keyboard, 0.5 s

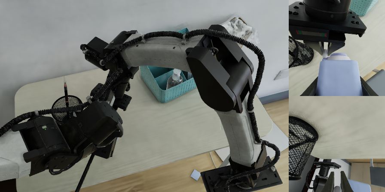R -114 653 331, -36 82 -45, 91 21 -35, 11. L -100 597 267, 17 82 54, 95 1 -31, 57. Camera 739, 1 85 53, 100 -1 0

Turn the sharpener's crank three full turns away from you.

R> d14 f6 s6 x1 L> x41
